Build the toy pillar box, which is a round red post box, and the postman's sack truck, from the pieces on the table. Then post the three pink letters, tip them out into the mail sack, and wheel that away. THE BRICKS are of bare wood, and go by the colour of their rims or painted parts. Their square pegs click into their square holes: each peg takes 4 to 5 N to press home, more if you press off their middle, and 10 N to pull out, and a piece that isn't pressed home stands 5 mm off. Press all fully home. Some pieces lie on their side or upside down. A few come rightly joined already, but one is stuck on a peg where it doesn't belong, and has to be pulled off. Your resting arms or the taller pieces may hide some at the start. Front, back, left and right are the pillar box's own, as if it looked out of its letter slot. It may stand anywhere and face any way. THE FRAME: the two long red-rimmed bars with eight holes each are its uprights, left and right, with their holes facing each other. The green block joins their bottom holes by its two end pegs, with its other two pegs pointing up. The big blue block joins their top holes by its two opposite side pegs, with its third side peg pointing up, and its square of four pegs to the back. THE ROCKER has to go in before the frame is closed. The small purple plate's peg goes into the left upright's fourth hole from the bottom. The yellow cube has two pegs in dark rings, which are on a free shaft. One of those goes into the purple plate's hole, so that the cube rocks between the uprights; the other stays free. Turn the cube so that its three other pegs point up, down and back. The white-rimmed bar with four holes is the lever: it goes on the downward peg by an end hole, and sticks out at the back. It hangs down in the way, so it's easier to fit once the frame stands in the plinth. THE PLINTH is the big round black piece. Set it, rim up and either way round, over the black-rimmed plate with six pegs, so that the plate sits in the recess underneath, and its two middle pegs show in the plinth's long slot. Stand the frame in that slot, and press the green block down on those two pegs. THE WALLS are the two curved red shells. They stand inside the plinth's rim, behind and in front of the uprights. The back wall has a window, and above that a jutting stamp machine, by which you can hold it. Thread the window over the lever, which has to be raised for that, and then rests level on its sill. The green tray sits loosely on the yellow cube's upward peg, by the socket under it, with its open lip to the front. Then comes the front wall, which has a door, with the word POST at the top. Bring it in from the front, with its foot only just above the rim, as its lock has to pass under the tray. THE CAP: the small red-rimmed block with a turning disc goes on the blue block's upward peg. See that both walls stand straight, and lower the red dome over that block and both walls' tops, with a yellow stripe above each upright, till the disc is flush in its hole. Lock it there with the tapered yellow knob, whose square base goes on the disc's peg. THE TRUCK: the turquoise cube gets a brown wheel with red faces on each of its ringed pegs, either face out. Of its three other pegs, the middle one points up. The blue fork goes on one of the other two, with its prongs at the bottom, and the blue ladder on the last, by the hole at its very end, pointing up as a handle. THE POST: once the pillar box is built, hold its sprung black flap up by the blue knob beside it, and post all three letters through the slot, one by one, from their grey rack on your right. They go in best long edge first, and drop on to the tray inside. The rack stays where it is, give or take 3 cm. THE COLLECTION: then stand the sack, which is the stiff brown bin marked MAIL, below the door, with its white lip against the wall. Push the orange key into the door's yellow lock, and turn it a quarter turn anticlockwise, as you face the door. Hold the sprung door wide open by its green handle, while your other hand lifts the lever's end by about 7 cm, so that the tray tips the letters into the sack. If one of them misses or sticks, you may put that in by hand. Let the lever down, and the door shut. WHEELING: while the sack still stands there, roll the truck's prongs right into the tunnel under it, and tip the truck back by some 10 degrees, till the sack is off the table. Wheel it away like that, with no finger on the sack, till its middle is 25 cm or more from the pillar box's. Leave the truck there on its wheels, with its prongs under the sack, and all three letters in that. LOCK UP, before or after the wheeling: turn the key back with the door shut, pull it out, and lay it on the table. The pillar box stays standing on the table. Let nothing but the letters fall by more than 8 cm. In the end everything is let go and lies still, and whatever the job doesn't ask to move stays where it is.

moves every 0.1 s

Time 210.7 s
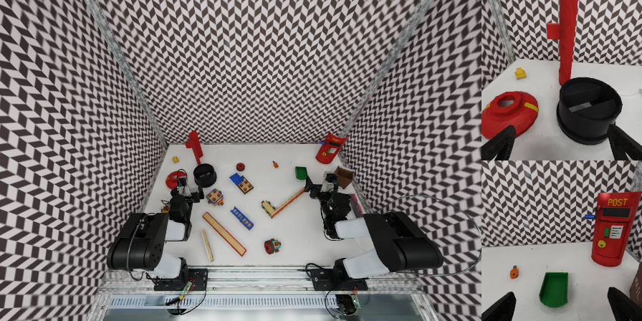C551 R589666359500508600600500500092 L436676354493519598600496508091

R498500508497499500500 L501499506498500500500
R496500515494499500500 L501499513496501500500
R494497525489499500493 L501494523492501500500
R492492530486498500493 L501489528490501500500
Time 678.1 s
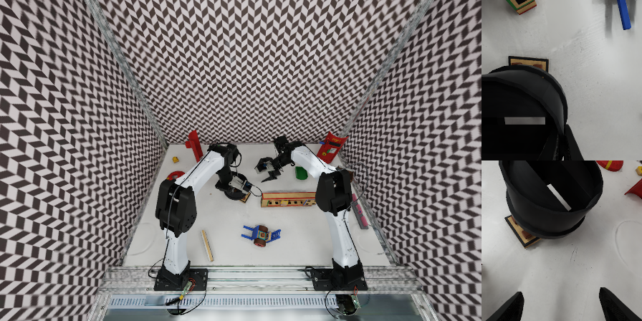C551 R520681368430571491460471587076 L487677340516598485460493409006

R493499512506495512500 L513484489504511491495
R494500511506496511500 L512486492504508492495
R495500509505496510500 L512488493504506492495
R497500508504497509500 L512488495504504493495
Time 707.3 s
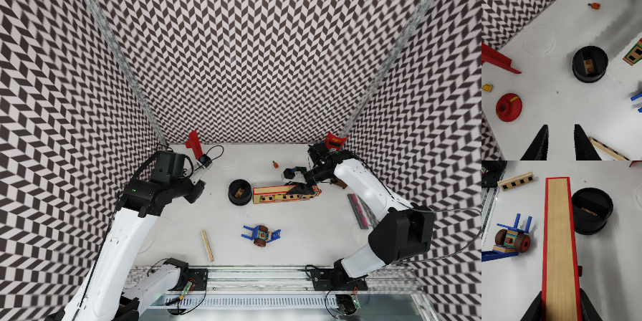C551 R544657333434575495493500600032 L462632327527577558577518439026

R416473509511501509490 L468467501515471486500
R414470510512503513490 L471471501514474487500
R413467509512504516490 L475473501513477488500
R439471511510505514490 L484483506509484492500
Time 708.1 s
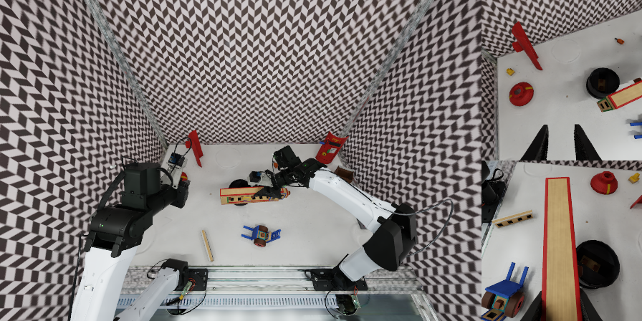C551 R511653330428570498491493599032 L452621322518563576595510470026

R495481512506501506490 L498496514504497500500
R494481511507501507490 L498496514504497501500
R494480511507501507490 L498496514504498501500
R494480511507501507490 L498496513504498501500
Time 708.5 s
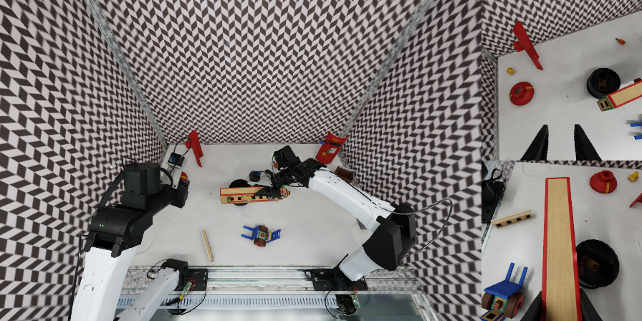C551 R511653330428570499492494600032 L451621322517563576595510471026

R495480510507500507490 L499496513504498501500
R495480510507500507490 L499496513504498501500
R495480510507500507490 L499496514504498501500
R495480509507500507490 L499496513504498500500
R495480509507500506490 L499496513504498500500
R495480509507500507490 L500496513504499501500
R495480510507500507490 L499497514504498501500
R495480510507500507490 L499497514504498501500
R495480509507500507490 L499496514504498501500
R495480509507500507490 L500496514504499501500
R495480509507500507490 L500496513504499501500
R495480509507500507490 L500495513504499501500
R495480509507500507490 L500495513504499501500
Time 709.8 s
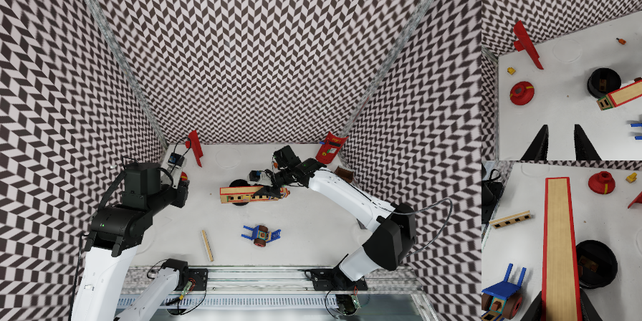C551 R510653331428569500493493599032 L451621322517563576595510471026

R495481508506500506490 L499496513504499501500
R496483505505500505490 L499495513504499501500
R497485502503499504490 L499495513504498501500
R497486501503499504490 L499495513504498501500
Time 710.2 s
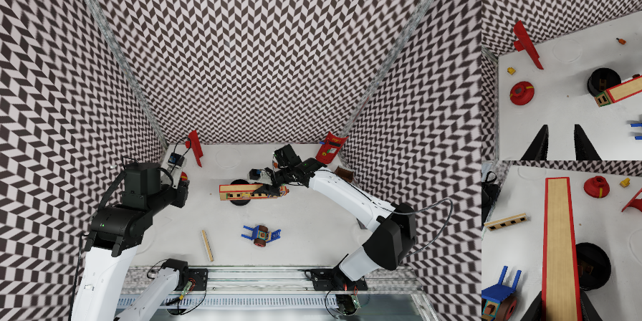C551 R510652332427568502494490599032 L451621322517563576595510471026

R470481492502500507490 L494490509507494498500
R443476484502501510490 L489485506509491496500
R433482491498511505490 L486483504510489495500
R436490503493521498490 L485480502511488494500
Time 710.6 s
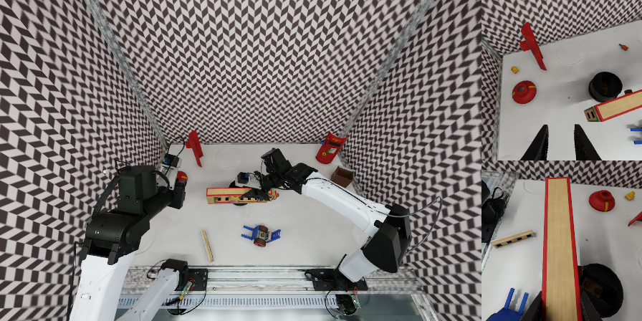C551 R495649326424565501495492600032 L449619320514560579597507477026

R451500522491534493490 L487482504510489495500
R462507530491541489490 L489485505509490495500
R470509527493544490490 L490487507508491496500
R471507522494545491490 L490488508508491496500
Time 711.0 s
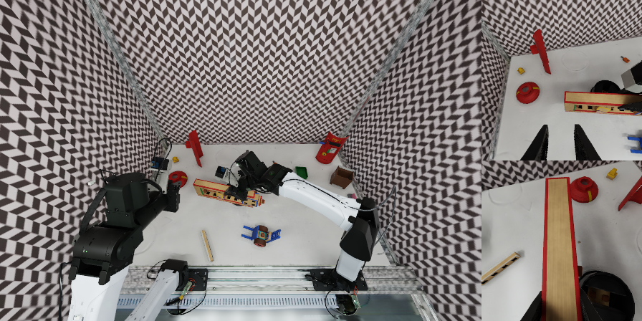C551 R481652331435574518527500596032 L446615317511554583599503485026

R473505516497546494490 L491489508507492497500
R475503514499547496490 L491488508507492497500
R478500511502548499490 L492488508507493498500
R479498509505548502490 L492489509507494498500
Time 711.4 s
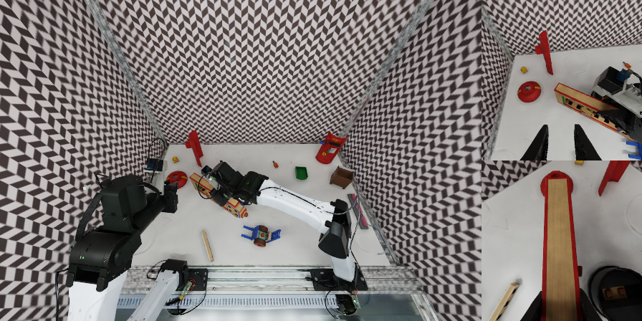C551 R470655331450578538562501579032 L445614316508552585600500490026

R482506514507542504490 L493489509507494499500
R484514520508536504490 L494490509507495499500
R491523530508526503490 L495490509506496499500
R493526537508519502490 L495490510506496499500
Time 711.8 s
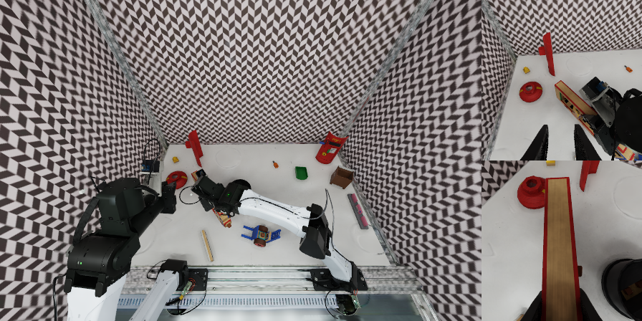C551 R463664333461577551581501559032 L444613315507550586600499493026

R495522536507512502490 L496490510506497500500
R493516534508509503490 L497490510506497500500
R493510531508507503490 L497491510506497500500
R492506526508506503490 L497491511505497500500
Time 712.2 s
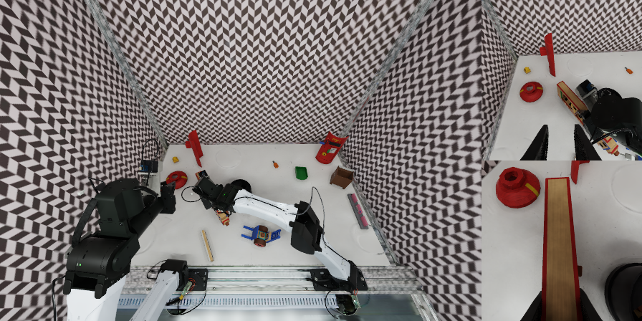C551 R462673339465577553584500555032 L443613315506550586600498494026

R493504521508505503490 L498492511505498501500
R494503517508504503490 L498491511505498501500
R495501514508503502490 L498492511505498501500
R498504513507503501490 L497491511505498501500
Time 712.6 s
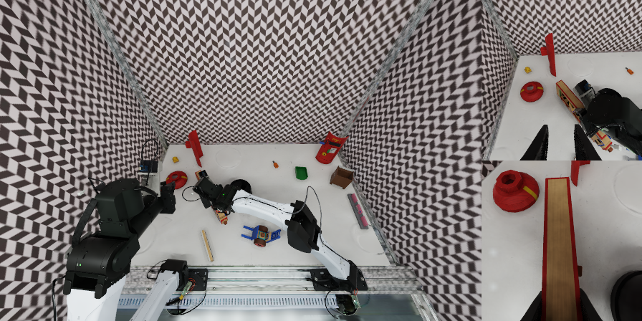C551 R460677342463575555584502554032 L443613315505550587600498495026

R500507511507503500490 L498492511505498501500
R501509511506504499490 L498492511505499501500
R501508510506503499490 L499492511505499501500
R501504511506504500490 L499492511505499501500
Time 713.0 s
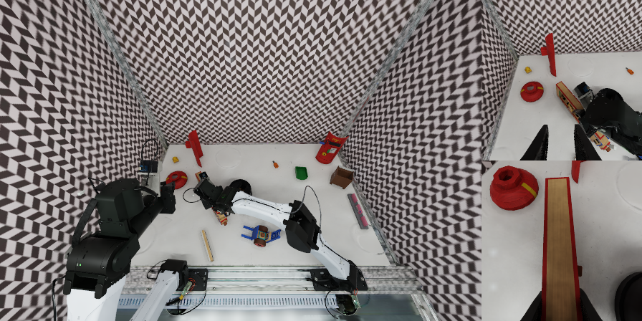C551 R460680342463575555584502554032 L443613315505550587600498495026

R501504510506503499490 L498491511505498501500
R502504509506503499490 L499491511505499501500
R503503509506503498490 L499492511505499501500
R503503509505503498490 L498492511505499501500
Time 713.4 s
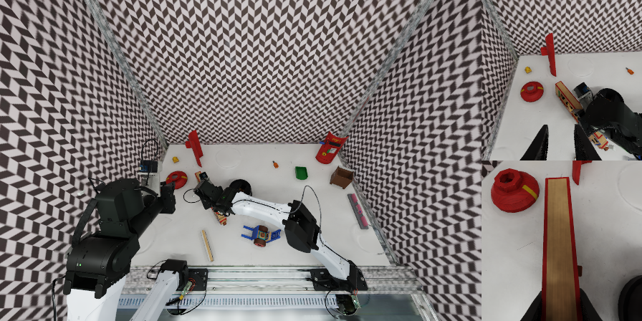C551 R459680342462574556584503554032 L443613315505550587600498495026

R505502508505503497490 L499492511505499501500
R505502508505503497490 L499492511505499501500
R504502508505503497490 L498491511505498501500
R505502508505503497490 L499491511505499501500
R505502508505503497490 L499492511505499501500
R505502508505503497490 L499491511505499501500
R505502508505503497490 L499492511505499501500
R505502508505503497490 L499492511505499501500
R504502507504503497490 L499492511505499501500
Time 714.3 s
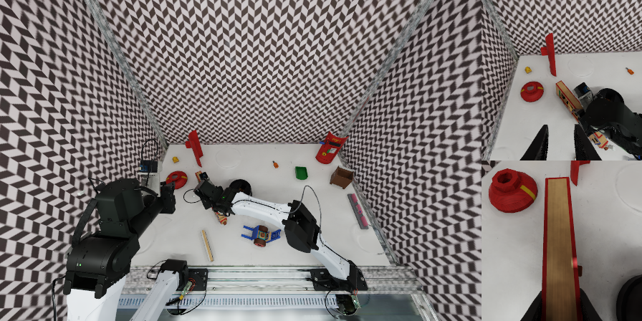C551 R460681343463573557585501553031 L443613315505550587600498495026

R503501506504503498490 L499492511505499501500
R501500504503502499490 L499492511505499501500
R501500504 L499492510504499500500
R501500503 L499494509503499500500
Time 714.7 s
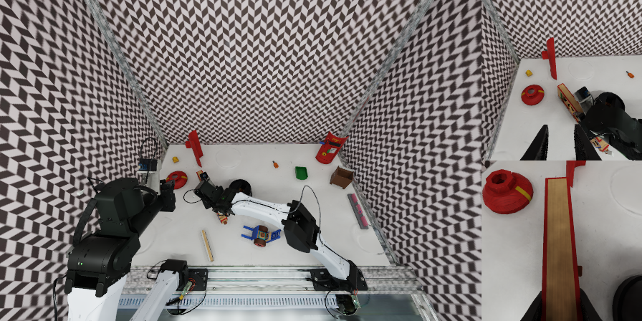C551 R460681344465573559586499552031 L443612316505547588600498496026

R500499503 L499496506
R500499502 L500498504
R500499502 L500498503
R500499502 L500499503
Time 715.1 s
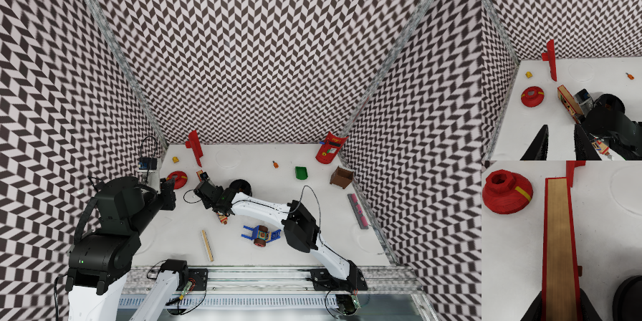C551 R460681344465573559586499552031 L443611317505546588600498496026

R500499502 L499499503
R500499503 L499499503
R500499502 L500499503
R500499502 L500499502
L499499502
L499500503
R499499501500500500540 L500499503
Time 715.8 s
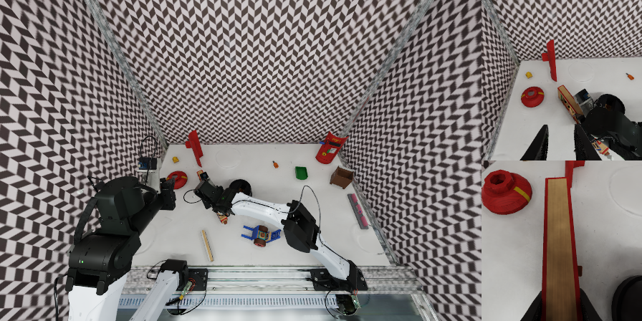C551 R460681344465572560586499551034 L443611317505546589600498496026

R499499501500500500540 L500499502
R499499501500500500539 L499499502
R500501499499499499509 L499500502
R501502498 L500499502
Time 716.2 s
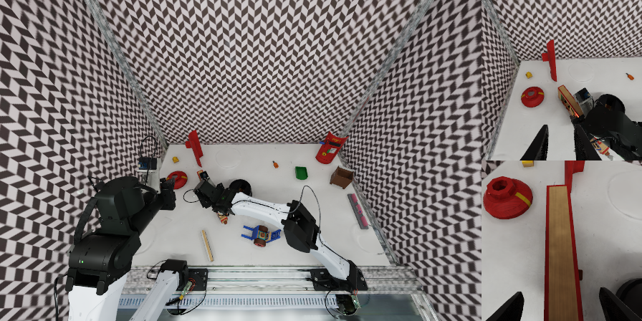C551 R460680345465571561586499551076 L443611317505546589600498496026

R501503497 L500499502
R501504497 L500499502
R501504497 L499500503
R501504497 L499499502
R501504497 L500499502
R501504497 L500499502
R501504497 L500499502
R501504497 L500499502
R501504498 L499500502
R501503498 L500500502
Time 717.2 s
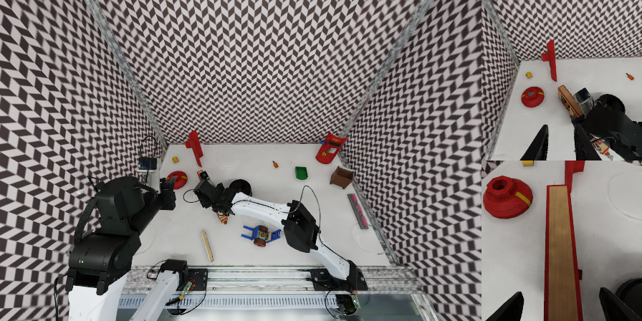C551 R460680345465571561586499551076 L443611317505546589600498496026

R501503498 L500499502
R500504497 L500499502
R500504497 L499500502
R500504497 L500499502
R500504498 L500500502
R500504498 L500500502
R500504498 L500499502
R500503498 L500499502
R500503498 L500499502
R500503498 L500500502
R500503498 L500500502
R500503499 L499499502
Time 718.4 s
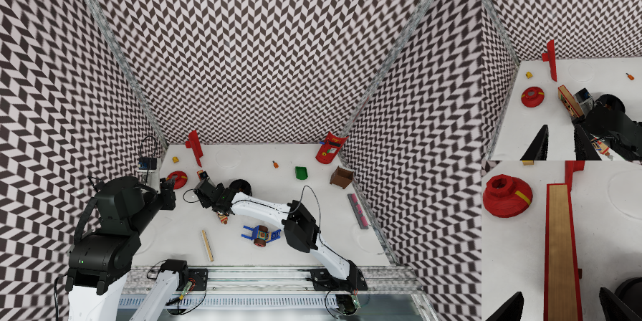C551 R460680345465572560586499551076 L443611317505546589600498496026

R500503499 L499499502
R500503499 L500500502
R500502499 L500500502
R500502499 L500499502
R500502500 L500500502
R500502500 L500499502
R500499496 L500500501
R500496492 L500500500
R502493491
